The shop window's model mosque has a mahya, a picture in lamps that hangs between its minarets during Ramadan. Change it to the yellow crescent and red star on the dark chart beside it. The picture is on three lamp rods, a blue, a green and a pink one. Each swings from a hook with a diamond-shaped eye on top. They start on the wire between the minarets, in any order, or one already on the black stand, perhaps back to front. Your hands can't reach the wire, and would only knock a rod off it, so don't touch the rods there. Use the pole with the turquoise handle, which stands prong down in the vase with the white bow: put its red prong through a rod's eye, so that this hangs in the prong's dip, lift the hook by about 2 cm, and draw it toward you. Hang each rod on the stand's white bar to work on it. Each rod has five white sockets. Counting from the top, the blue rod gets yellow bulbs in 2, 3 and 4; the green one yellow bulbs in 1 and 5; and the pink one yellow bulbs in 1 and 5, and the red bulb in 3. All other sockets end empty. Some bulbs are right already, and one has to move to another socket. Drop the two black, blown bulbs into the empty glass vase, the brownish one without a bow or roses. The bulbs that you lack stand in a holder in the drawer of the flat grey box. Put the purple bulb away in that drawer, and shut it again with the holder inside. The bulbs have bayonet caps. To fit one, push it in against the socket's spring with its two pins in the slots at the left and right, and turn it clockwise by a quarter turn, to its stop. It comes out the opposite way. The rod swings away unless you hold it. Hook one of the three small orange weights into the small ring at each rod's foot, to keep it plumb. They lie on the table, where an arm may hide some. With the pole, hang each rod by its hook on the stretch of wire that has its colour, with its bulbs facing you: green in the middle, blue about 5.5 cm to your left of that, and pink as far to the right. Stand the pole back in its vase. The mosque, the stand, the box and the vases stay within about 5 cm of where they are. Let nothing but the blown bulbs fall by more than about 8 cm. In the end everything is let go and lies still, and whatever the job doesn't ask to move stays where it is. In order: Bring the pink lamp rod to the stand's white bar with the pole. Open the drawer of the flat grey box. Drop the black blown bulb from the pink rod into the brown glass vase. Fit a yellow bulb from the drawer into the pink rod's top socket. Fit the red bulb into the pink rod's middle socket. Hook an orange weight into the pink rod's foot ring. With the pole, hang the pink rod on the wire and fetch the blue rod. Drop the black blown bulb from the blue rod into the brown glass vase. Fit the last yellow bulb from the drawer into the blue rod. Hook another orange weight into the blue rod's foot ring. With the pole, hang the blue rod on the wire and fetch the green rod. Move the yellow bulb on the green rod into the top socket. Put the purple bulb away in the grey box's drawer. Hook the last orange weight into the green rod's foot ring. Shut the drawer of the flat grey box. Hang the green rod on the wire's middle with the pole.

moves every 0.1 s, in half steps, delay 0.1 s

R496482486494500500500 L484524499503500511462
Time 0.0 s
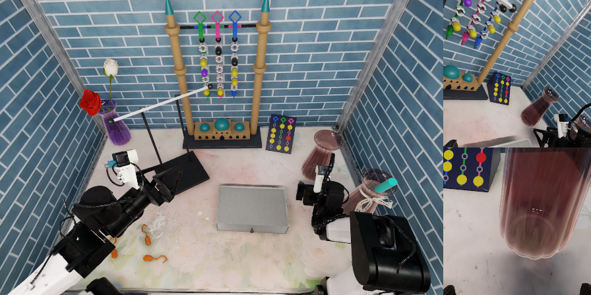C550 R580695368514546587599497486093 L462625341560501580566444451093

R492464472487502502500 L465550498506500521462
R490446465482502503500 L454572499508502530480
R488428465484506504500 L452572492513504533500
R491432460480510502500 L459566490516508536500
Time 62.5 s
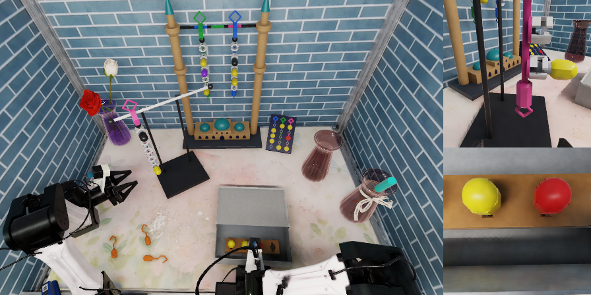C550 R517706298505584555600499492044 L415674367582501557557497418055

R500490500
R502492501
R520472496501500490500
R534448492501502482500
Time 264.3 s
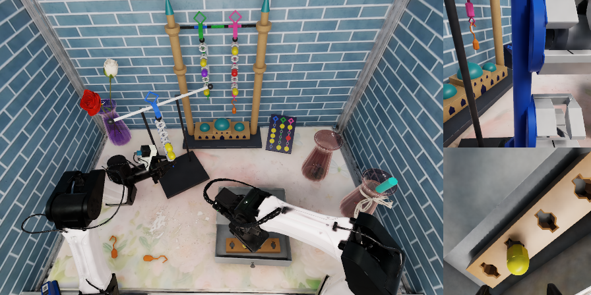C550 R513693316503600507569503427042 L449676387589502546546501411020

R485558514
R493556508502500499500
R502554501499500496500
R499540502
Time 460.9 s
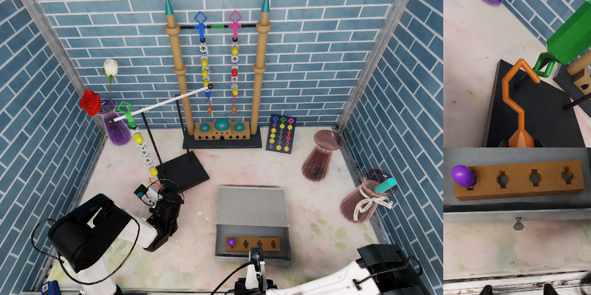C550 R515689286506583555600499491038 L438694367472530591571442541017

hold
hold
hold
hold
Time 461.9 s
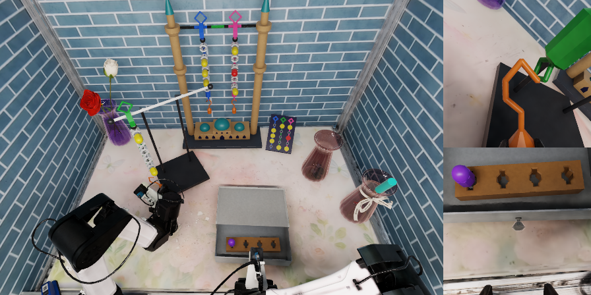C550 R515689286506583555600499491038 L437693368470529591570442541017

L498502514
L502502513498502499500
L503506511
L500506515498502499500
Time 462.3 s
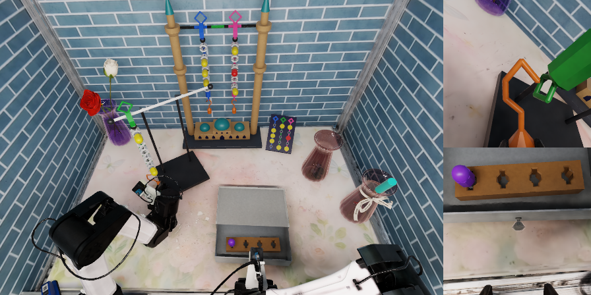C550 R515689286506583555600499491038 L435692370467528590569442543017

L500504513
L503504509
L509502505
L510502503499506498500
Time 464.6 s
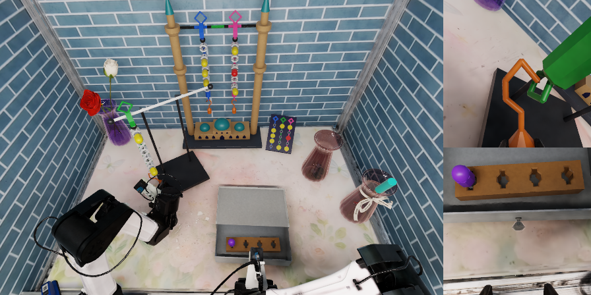C550 R515689286506583555600499491038 L436693372470529591570442541017

L523502499499510498500
L524502497499508498500
L522502496499508498500
L518502497499506498500
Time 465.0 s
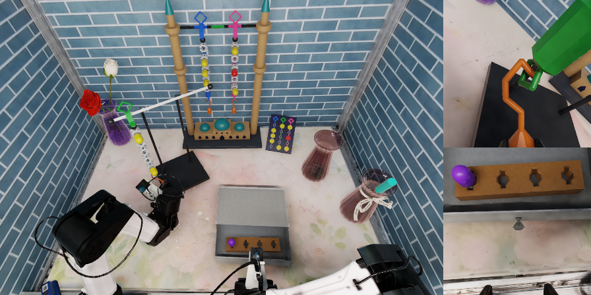C550 R515689286506583555600499491038 L439694372474530592571442539017

L511500499
L508500500
L506500500
L506500500
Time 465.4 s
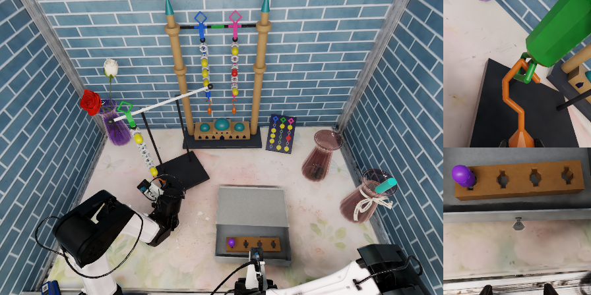C550 R515689286506583555600499491038 L440694372475530592572442538017

L506498500
L504498499
hold
hold
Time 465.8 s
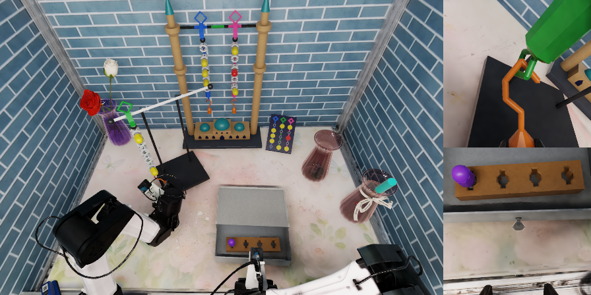C550 R515689286506583555600499491038 L441694371476531592572442538017

hold
L494502498497502516500
L487508494492506533500
L480512492488508547500
L474514490487508557500
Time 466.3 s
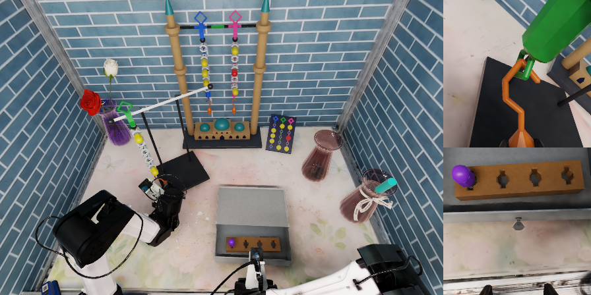C550 R515689286506583555600499491038 L441694371476531592576447538017

L468518488486506559500
L466518488487504557500
L466516488489502549500
L466514488492500541500
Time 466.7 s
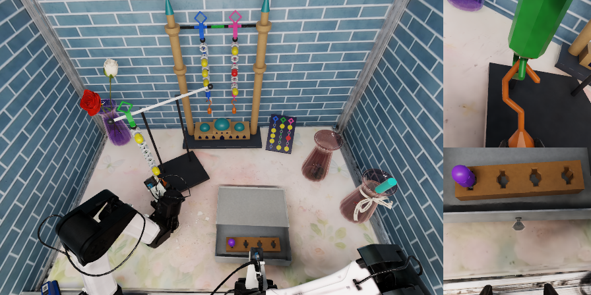C550 R515689286506583555600499491038 L439695371475531592589469534017

L464514487491498537500
L462516486491496535500
L466514490494496527500
L469512491496494520500
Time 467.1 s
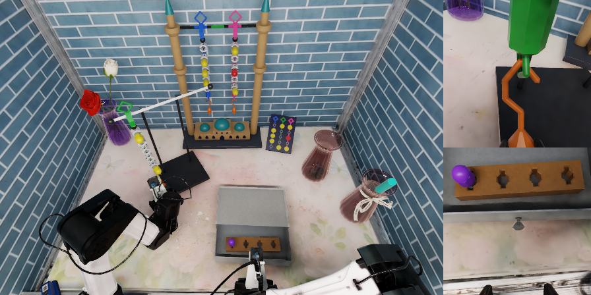C550 R515689286506583555600499491038 L438696370473530591593484533017

L473510492498494514500
L477508493499494510500
L478508491500494508500
L478510491498494508500
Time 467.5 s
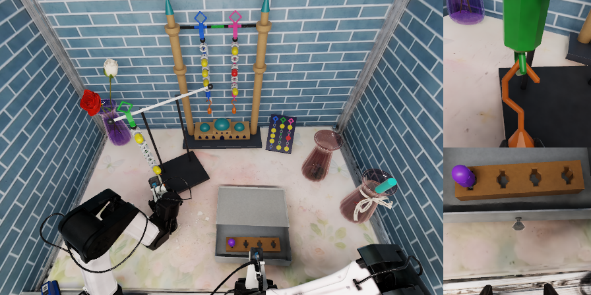C550 R515689286506583555600499491038 L437697370472530591594488532017

L481508492498494506500
L489504497
L494500498
hold
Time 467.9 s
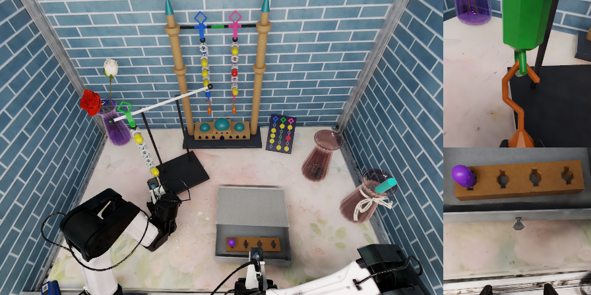C550 R515689286506583555600499491038 L434698369469529590593491535017

hold
hold
hold
L502500501500500500528
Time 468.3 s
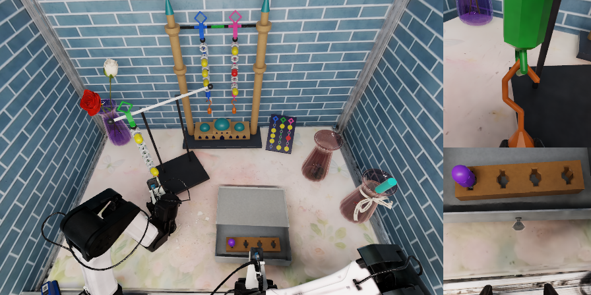C550 R515689286506583555600499491038 L434698369469529590593492535017

L502500501500500500528
L502500501500500500517
hold
hold
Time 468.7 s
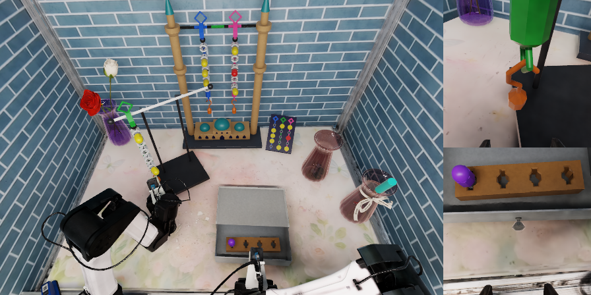C550 R515689286506583555600499491038 L434698369468529590593492535044

hold
L499500477498496501500
L498500458495492503500
L495502448495490503500
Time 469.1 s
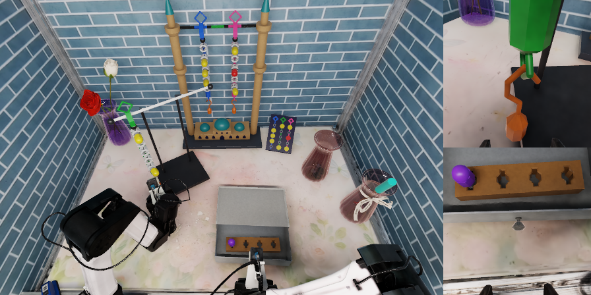C550 R515689286506583555600499491038 L433698367467529590593493536044

L504490453498494501500
L505488462500496500500
L507488469501500498500
L508488473
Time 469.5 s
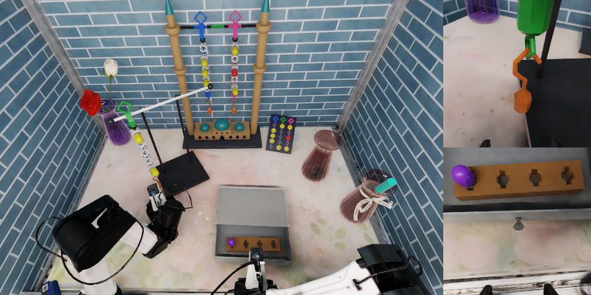C550 R515689286506583555600499491038 L435696361466529589592493538044

L507490477
L506492481
L506492481500502500500
L508492480
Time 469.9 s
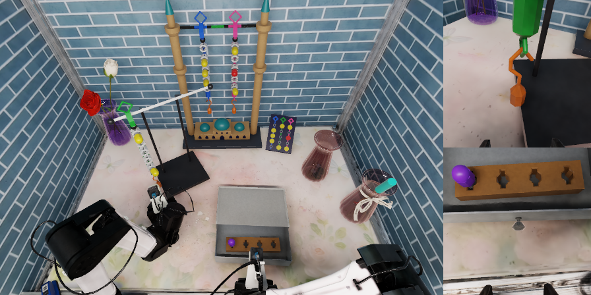C550 R515689286506583555600499491038 L437695359467529590593492537044

L505492483
L503492489
L498498493
L498500493
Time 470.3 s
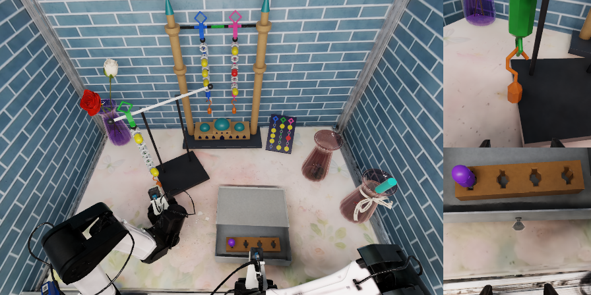C550 R515689286506583555600499491038 L438694357468528590593492536044

L498500493
L498500493
L499498496
L499498496
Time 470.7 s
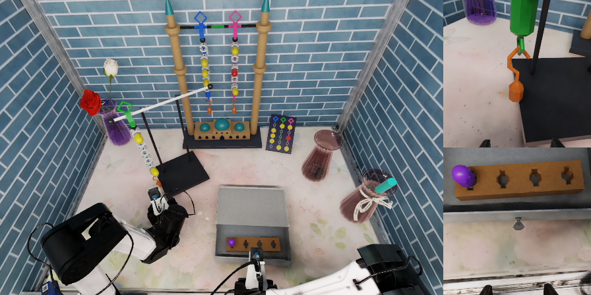C550 R515689286506583555600499491038 L438694357468529590593492536044

hold
hold
hold
hold
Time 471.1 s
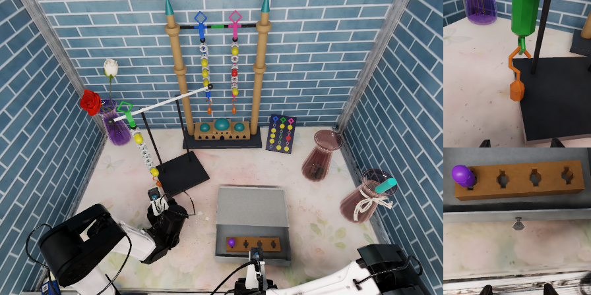C550 R515689286506583555600499491038 L438694356467529590593492536044

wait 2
R487520515501494504500 L487486494502518501500
R474538530500490508500 L477472487503534503500
R480554544500492508500 L474458484505550504500
R490556553502494507500 L485442493508558502500
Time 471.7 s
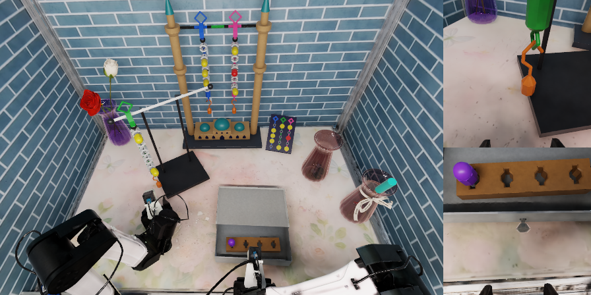C550 R515692288505584555600499492038 L433693353472530591595495530044

R494550548503496505500 L499438496510568503500
R495544544505496506500 L506442494508572507500
R492536539505496506500 L510452486505576510500
R493534536505496504500 L517466480500580515500
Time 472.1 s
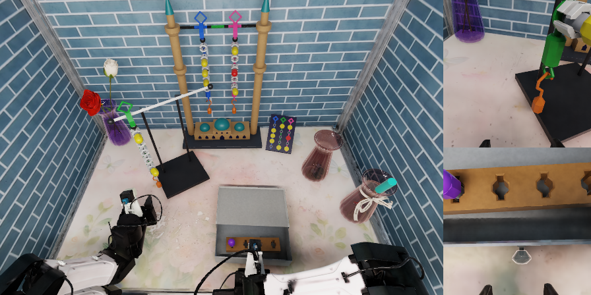C550 R516700295505584554600500492038 L424682351492524597599492510044

R499532531504498499500 L519476472497584516500
R508532528505500497500 L523486465493586517500
R509526519506500495500 L528490471494576513500
R506516514506500495500 L533480481498564508500
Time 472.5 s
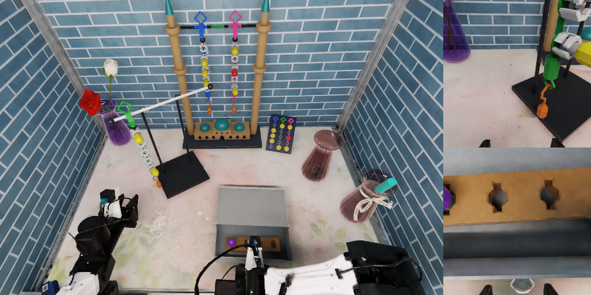C550 R517704298504584553600500492038 L415676348513522597599497487044

R501508511505500497494 L540470491505550506500
R501506511505500497494 L539466495509538505500
R501506511504500499488 L532470499510528503500
R501506511504500499488 L522470503510520503500
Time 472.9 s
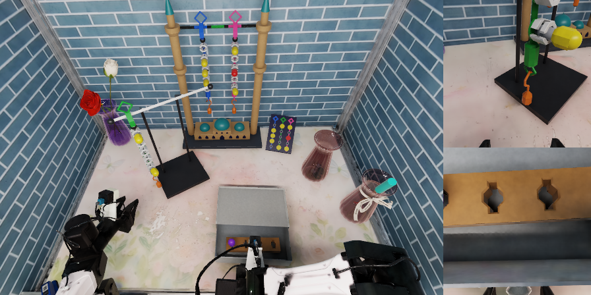C550 R517705298505584553600499492031 L418677346529526592595497470044

R503506509504500499488 L517466505511516503500
R505504506503500497488 L512466508511512503500
R503502503502500499489 L508470507510508503500
R499500502502500501491 L505480504508506502500
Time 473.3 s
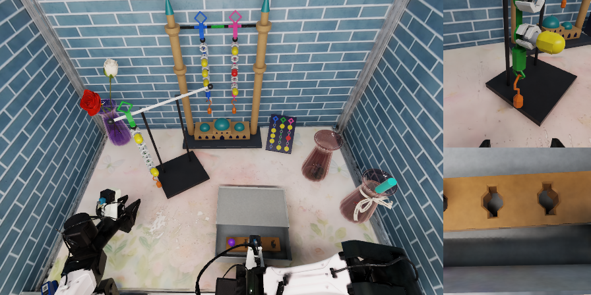C550 R517706300505583555600499492017 L420675346535524591594498465044

R502500501500500500494 L501488502
R500500500500500500494 L499492502
R494500519500496500504 L499492502
R489500536500490500500 L499494502
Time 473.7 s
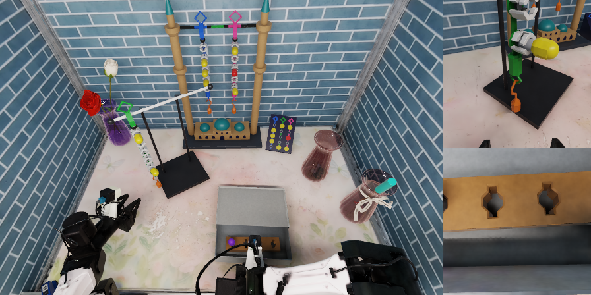C550 R517706300505583555600499492016 L420674346537523590593499462044

R491500551500490500500 L499494502
R493500552500490500500 L498496501
R494498548498488499500
R494498546498488501500
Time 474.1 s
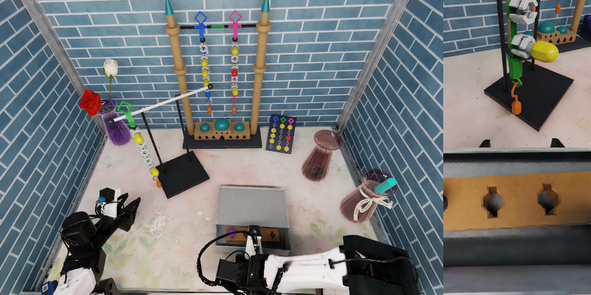C550 R517706309506582556600499491016 L420673346537522590593500462044

R494498546496488501500
R494498546496490501500
R495500543494490500500
R497502543494492500500
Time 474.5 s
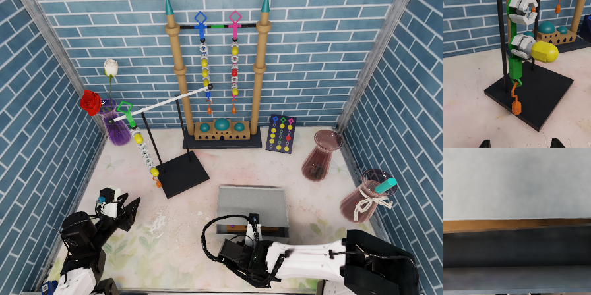C550 R518706318506582557600499492016 L420673346537522590593500462044

R499502539494494500500
R500502535494496500500
R498502529494498500500
R497502522494498500500
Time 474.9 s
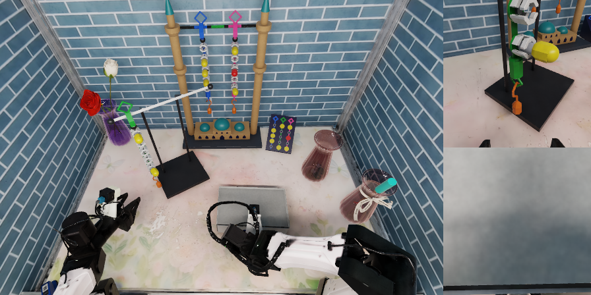C550 R519706325506582557600499492016 L420673346537522590593500463044

R499502516494500500500
R500502515493500502500
R499502510493500502500
R496502505495500503500
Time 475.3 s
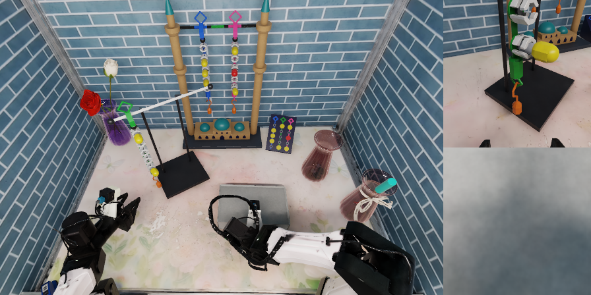C550 R520706328507582556600497492016 L420673347537522590593500463044

R493502502495500503529
R492502500495500503529
R491500501496500505518
R485496502498498506500
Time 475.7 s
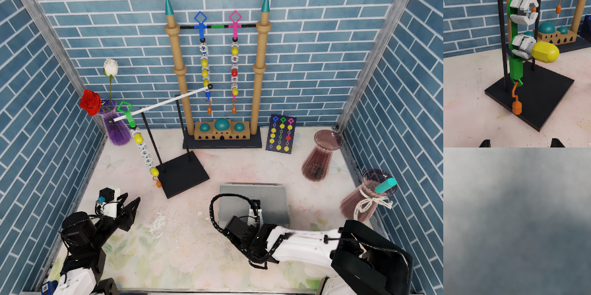C550 R521707328509583555600496491044 L420673347537522590593500463044

R485494502498498508500
R485494502498498508500
R502480480494500498500
R522466456491502489500
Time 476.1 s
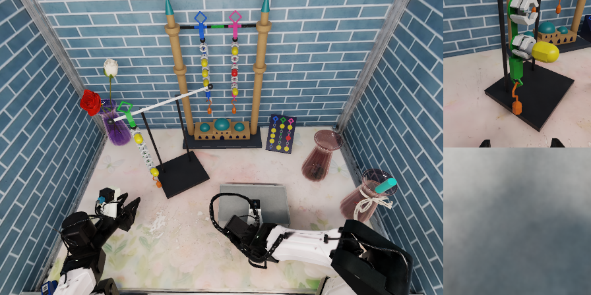C550 R521707328508584554600496492044 L420673347537522590593500463044

R525466458491504489500
R520446462494502492500
R516432469498502493500
R511440476
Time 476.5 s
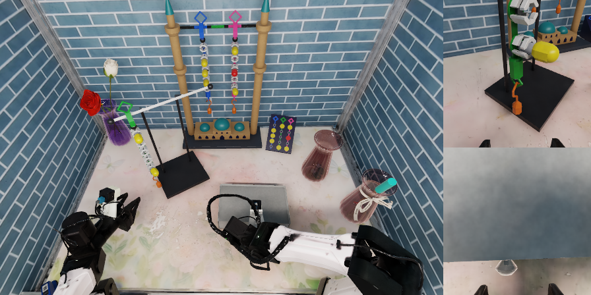C550 R522701324511585551599492492044 L420673347537522590593500463044

R507438485502502499500
R511446491501502498500
R506444495502502499500
R503446497
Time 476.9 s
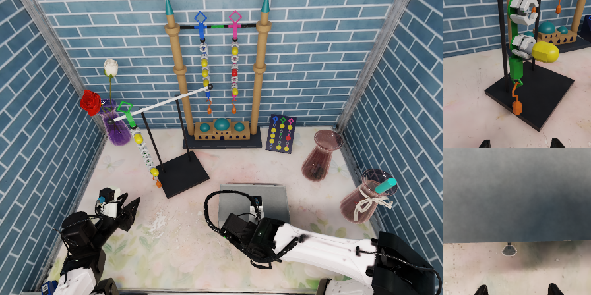C550 R521691322510585551599493492044 L420673347537522590593500463044

R503456497504502501500
R506464495
R506472495
R501474498505500504500
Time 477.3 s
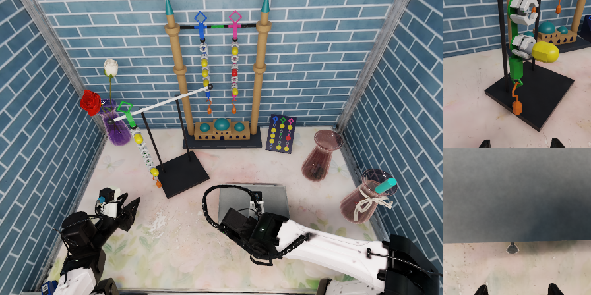C550 R521685323509585551599494492044 L420673347537522590593500463044

R498476499507500504500
R496474501506500506500
R493472504506500506500
R491474503508502507500
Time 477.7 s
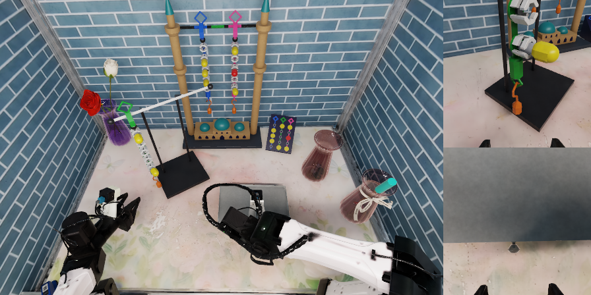C550 R520683323508585552600495492044 L420673347537522590593500463044

R495480503507502504500
R498484499505502504500
R500486500505502504500
R500486500505502504500
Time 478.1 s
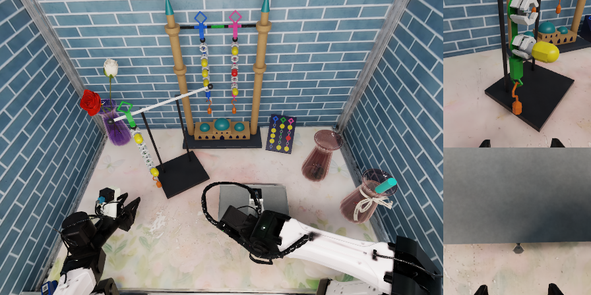C550 R519682323507585553600497492044 L420673347537522590593500463044

R500488500
R500486500
R502488501
R501492502
R503496503
hold
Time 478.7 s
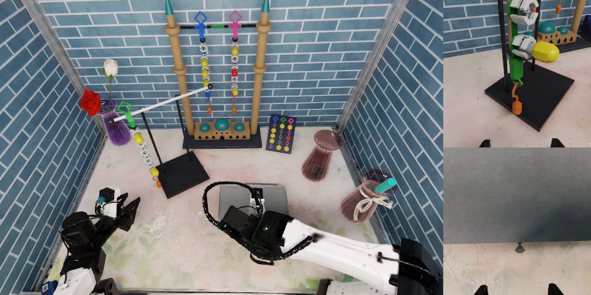C550 R519681323506584554600499491044 L420673347537522590593500463044

hold
hold
hold
R540474500499506496506
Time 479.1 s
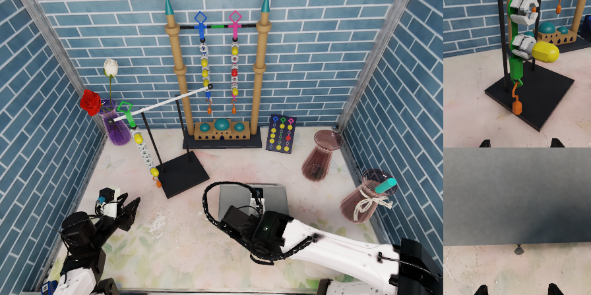C550 R519680323506584554600499491044 L420673347536522591593500463044

R582446498500514492506
R614422495500518487500
R631416494499518483500
R628422493495516482500
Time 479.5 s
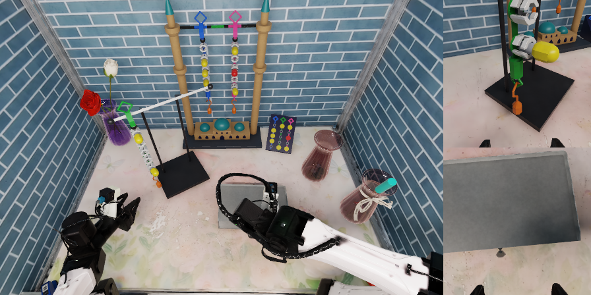C550 R529671324510582556599500483050 L420673347536522591593500463044

R621430495495514484500
R612428496494512486500
R605428499495512490500
R598428501496510493500
